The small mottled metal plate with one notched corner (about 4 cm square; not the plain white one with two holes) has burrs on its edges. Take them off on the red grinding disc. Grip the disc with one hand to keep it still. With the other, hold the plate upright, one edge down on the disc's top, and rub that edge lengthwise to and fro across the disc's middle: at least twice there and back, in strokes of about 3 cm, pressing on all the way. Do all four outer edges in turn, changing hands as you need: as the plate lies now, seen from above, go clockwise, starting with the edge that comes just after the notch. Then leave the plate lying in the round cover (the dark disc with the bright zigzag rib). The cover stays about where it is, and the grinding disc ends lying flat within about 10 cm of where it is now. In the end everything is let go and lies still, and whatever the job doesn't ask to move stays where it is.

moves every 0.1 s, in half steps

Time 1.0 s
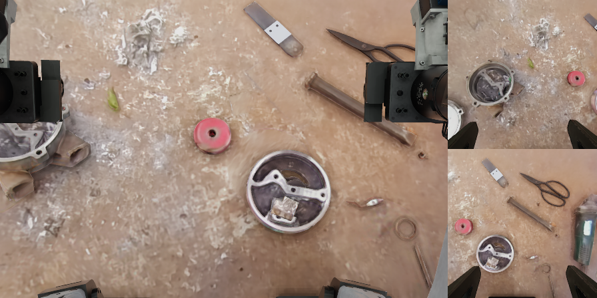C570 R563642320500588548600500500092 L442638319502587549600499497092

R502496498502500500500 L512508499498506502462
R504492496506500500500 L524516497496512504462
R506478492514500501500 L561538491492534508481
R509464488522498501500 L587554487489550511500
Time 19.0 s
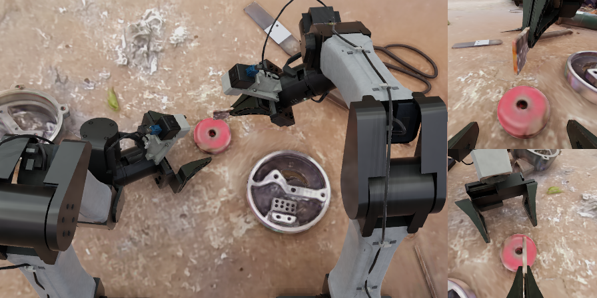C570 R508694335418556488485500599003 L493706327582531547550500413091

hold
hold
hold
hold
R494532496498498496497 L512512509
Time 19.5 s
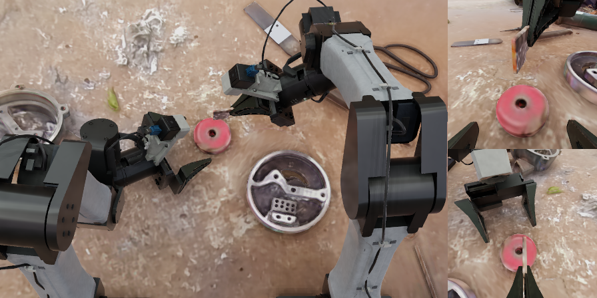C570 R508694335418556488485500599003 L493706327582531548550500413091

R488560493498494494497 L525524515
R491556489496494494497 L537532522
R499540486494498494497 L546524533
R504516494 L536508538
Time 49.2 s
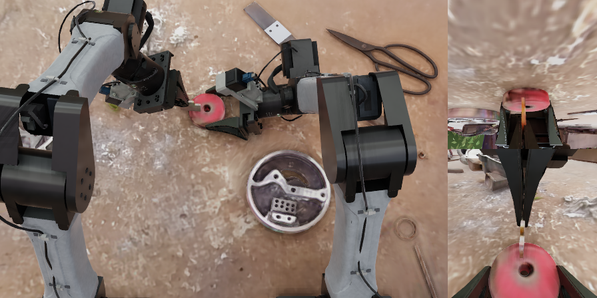C570 R497712344404528500500502600068 L487704344555584496507500600004

L527428522521510483497
L521436521523514481497
L515448515540536474497
L511456513554556467497
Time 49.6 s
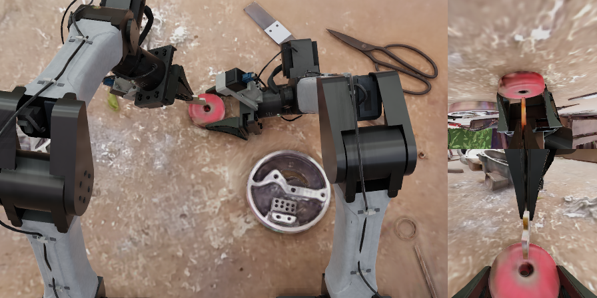C570 R497712344404528500500502600068 L490699345561579497517490598004

L510464507576578460497
L506472504595594453497
L508482496609602456497
L510488497619604457497
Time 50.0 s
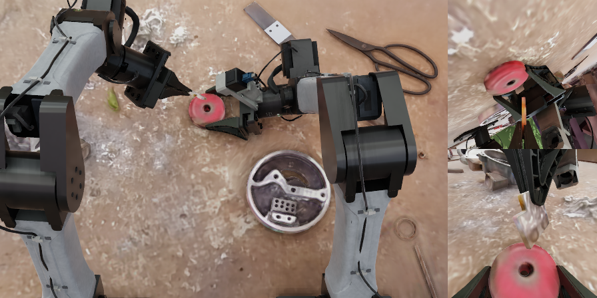C570 R497712344404528500500502600068 L489696346575566500548446568004

L510502495624600461497
L508508496628598463497
L506508496630592469497
L506506496634590474497
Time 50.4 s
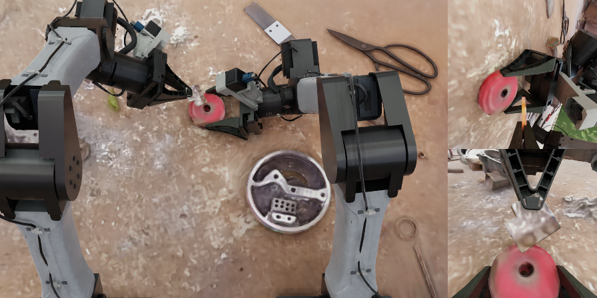C570 R497712344404528500500502600068 L490697346584555498555416497004

L506504494635588478497
L504506496637586482497
L502500498637586488497
L500492498637584492497
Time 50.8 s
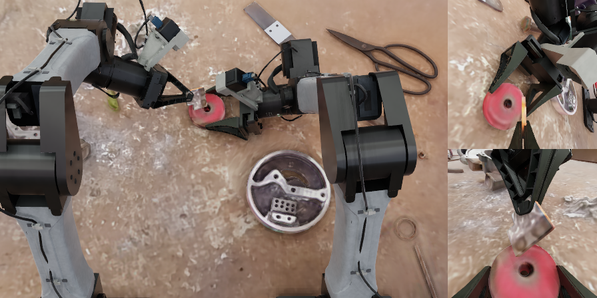C570 R497712344404528500500502600068 L490698344586552495532440427004

L500480502626580495497
L500470506618574499497
L499468512594558499497
L501468516574544500497
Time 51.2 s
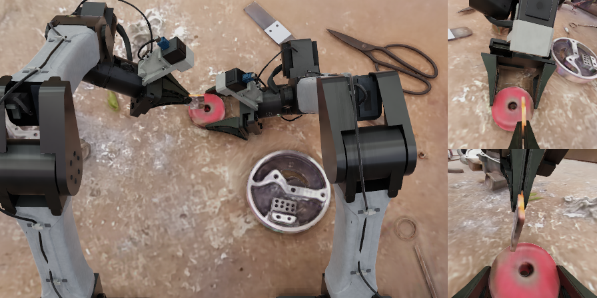C570 R497712344404528500500502600068 L489697343584554492502483402004

L501470516548526499497
L503470516532514498497
L505470514520508497497
L505468514514504497497
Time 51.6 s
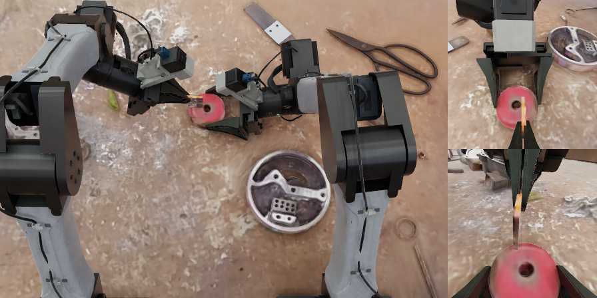C570 R497712344404528500500502600068 L489697343583556492494495400004

L505468514512502497497
L505468514510502497497
L505472510508502496497
L506476506506500496497
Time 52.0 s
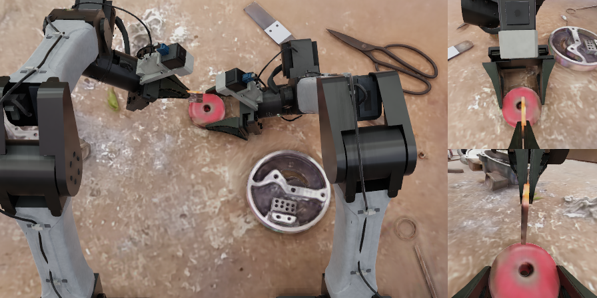C570 R497712344404528500500502600068 L489695344583556493493499400004

L506484502
L506492500
L504498500
hold
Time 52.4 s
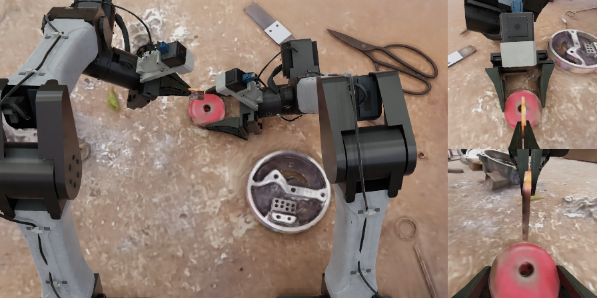C570 R497712344404528500500502600068 L490693344583555494493500400004

hold
hold
hold
L506532496498502502497
L514562495500506506497
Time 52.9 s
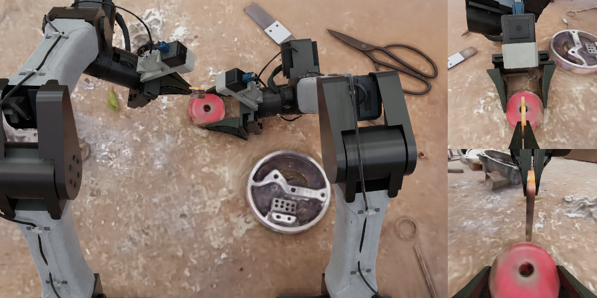C570 R497712344404528500500502600068 L490693346583555495492504400004

L513562491496506506497
L503558480486502505497
L495554482484500505497
L493552482486500505497
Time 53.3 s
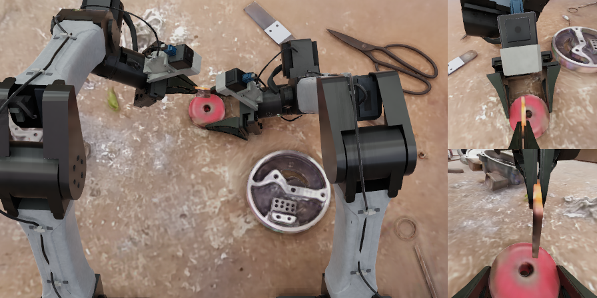C570 R497712344404528500500502600068 L492694346583555495490506401004

L493550484486500505497
L493550484486500505497
L513526489492498502497
L534492496500498496497
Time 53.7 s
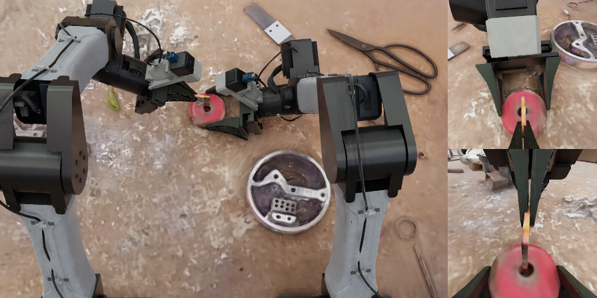C570 R497712344404528500500502600068 L493700345582556493490502401004

L540500496498498496497
L539518490492498500497
L492526504491494510497
L451532517495492518497
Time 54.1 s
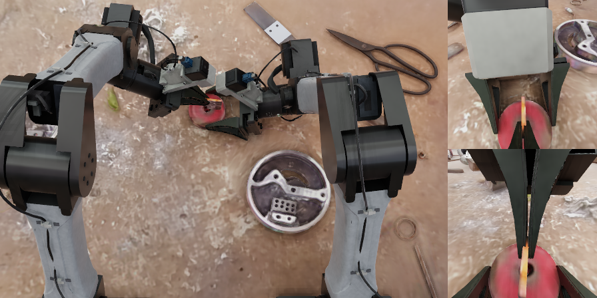C570 R497712344404528500500502600068 L497703344582557492490501400004

L435528518499494518497
L427524520503498516497
L431524516505500516497
L439524515507504516497
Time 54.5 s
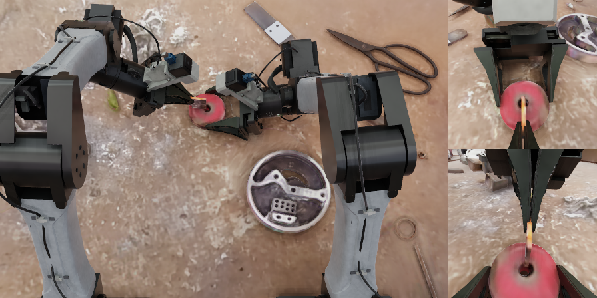C570 R497712344404528500500502600068 L490704345581558493493498400004

L490502501508506506497
L537480490508508496497
L549484487506506498497
L553486483
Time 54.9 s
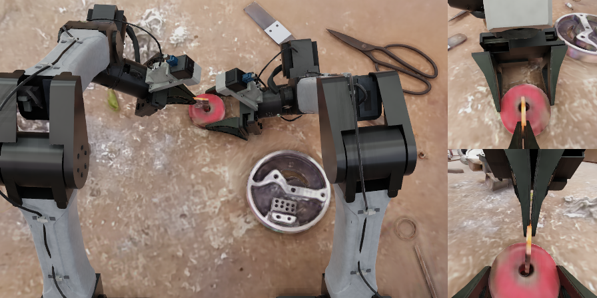C570 R497712344404528500500502600068 L493704345582557493490501400004

L543488484
L533490490500498506497
L490504505499494512497
L453520519497492518497
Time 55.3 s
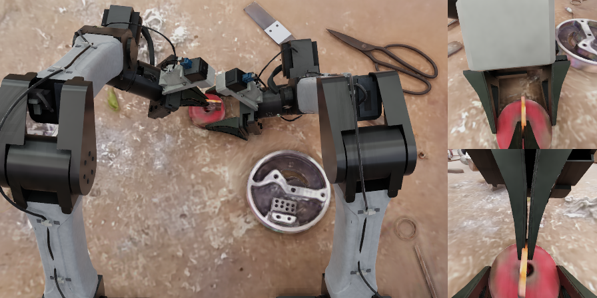C570 R497712344404528500500502600068 L497703344582556492490501400004

L433520520499494518497
L425522520503496518497
L433522516505500516497
L443522513505504514497
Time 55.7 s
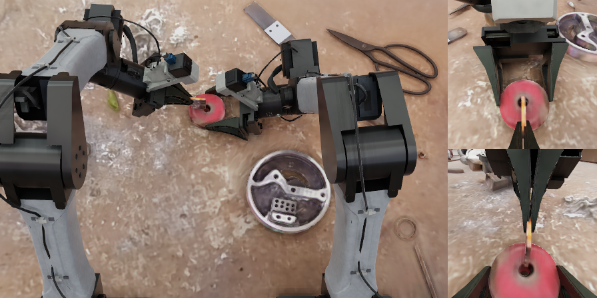C570 R497712344404528500500502600068 L489704345581559493493497400004

L492500502508506504497
L537480490508508494497
L549482485506506496497
L553484485
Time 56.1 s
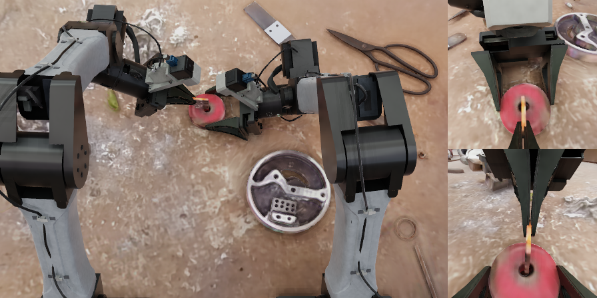C570 R497712344404528500500502600068 L493704345582557493490501400004

L545486487500502502497
L533488490500498506497
L492502506499494512497
L453518519497492518497
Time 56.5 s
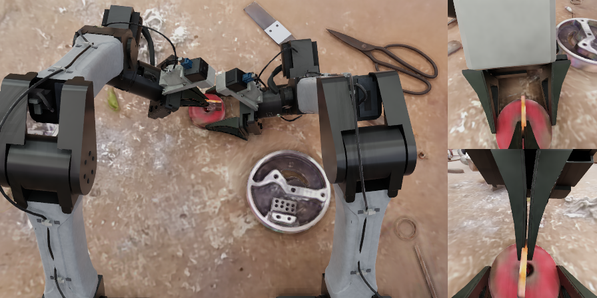C570 R497712344404528500500502600068 L497704344582557492490500400004

L435518520499494518497
L425520522503496516497
L433520518505500514497
L443520513507502514497
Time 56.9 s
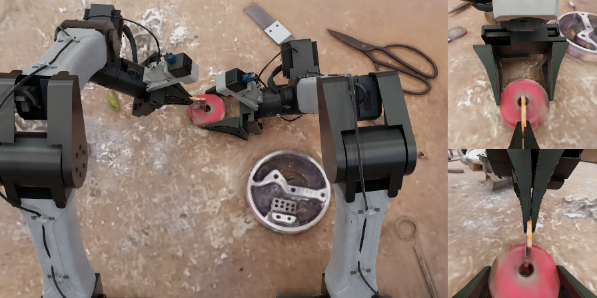C570 R497712344404528500500502600068 L489704345581559493493497400004

L477472515516504501497
L505422518521504489497
R500500500500500500525 L509422519521504489497
R500500500500500500525 L509426523521502491497
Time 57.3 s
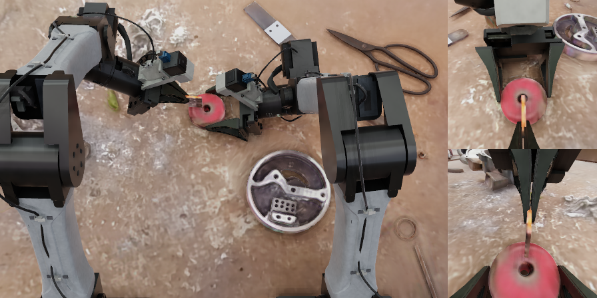C570 R497712344404528500500502600081 L488702345581558493492498400004

R506494500500500500521 L505432520520502493497
R516488503 L503436518518502495497
R532480504 L503436516518498497497
R546470507 L501438514520492499497
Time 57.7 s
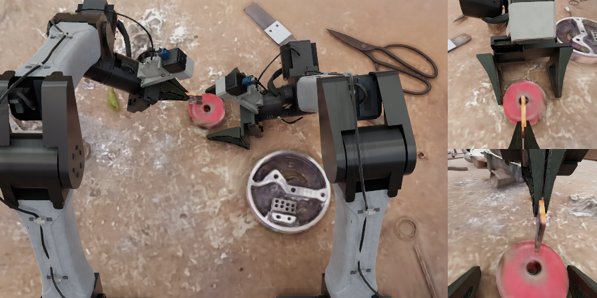C570 R498712342404529497497503600092 L488699346582557494492501400004

R564448510498512498500 L503442490518482505497
R579428514498522496500 L502452460511470513497
R595396513493542486500 L510462424503460522497
R600364512491554479500 L517468405498452528497
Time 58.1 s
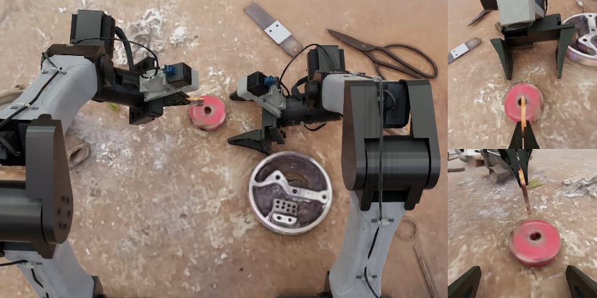C570 R510708339407537505510512599092 L490695339577563511504513401004

R602336508483568475500 L528474401496444536497
R604332506478578473500 L531482410496438540497
R606344498472584470500 L540492426499432546497
R608354496470588470500 L543498442503426550497
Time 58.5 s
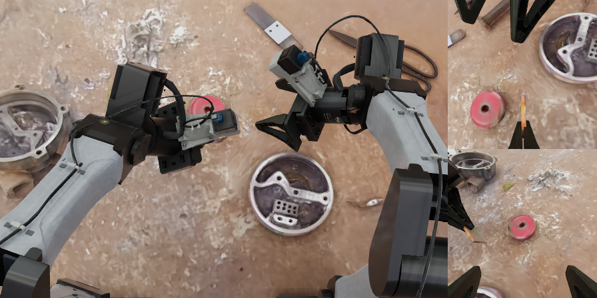C570 R526687336423557529547520586092 L501692320559577525519517403004

R610356496472588468500 L552500465511422555497
R612346506480590465500 L555498481519416559497
R613332512488588461500 L568492506531412562497
R614330506492588459500 L590480533545412561497
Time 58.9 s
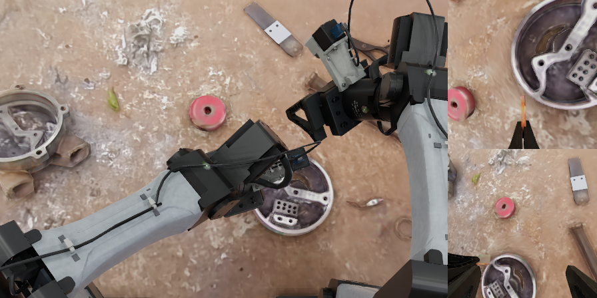C570 R541671331452579538581523555092 L517698308518592536532529410003

R606342504498582462500 L599476548551418551497
R598354500502574466500 L605474554556428541497
R574380498509556476500 L585468557553446521497
R554402503513540485500 L569466552546460505497
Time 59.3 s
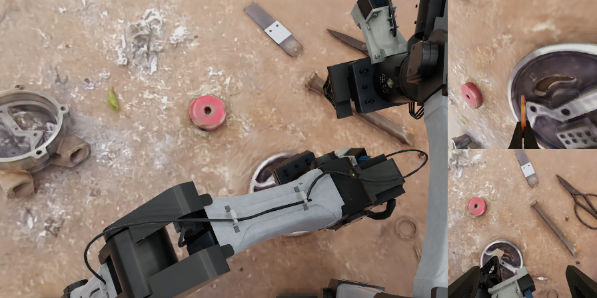C570 R553656330481589541596508527092 L533701310479584550541554427003

R534432504512526495500 L536462540534474496497
R520442505516518499500 L522462531527484491497
R512446505518512503500 L511468521520492495497
R506444504520508505500 L507472516516496497497
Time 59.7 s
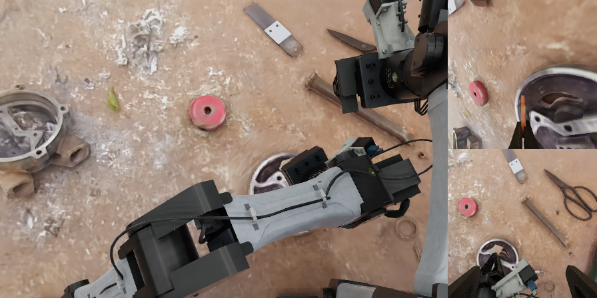C570 R556655330487591540598505520092 L535700313475581554548558434003

R504444504520508505500 L509474515514498497497
R504444504520506505500 L509474515512498499497
R500450502518504505500 L507478512510498499497
R496462498514502505500 L506486508508498498497
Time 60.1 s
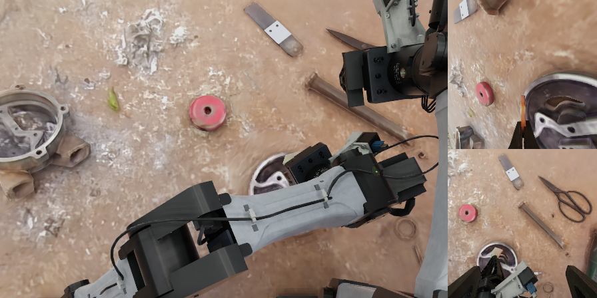C570 R557651331488588545598505517092 L536697314476578558549561438003

R492474498510500505500 L500498504
R494488498
R496498500
hold
